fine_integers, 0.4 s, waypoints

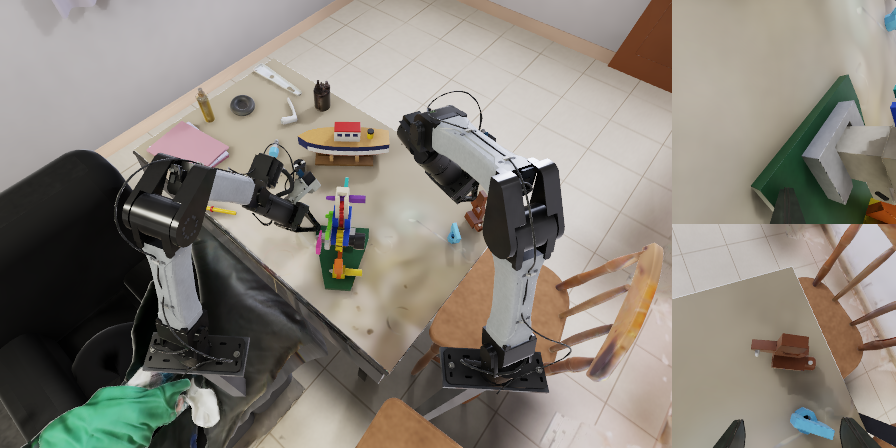R 364 -260 136, 13 -60 -79, -86 -47 22, 56. L 315 81 24, 0 -77 -64, -50 -56 66, 0. Camera -189 0 857, 53 3 -85, 5 -100 -1
36423,-26001,13555,22635,-12317,5826,5630,31547,8107,2384,22050,-5901,2801,0

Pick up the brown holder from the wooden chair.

37013,-27991,14024,21106,-13695,7763,5716,31188,8420,1320,22449,-5765,2477,0
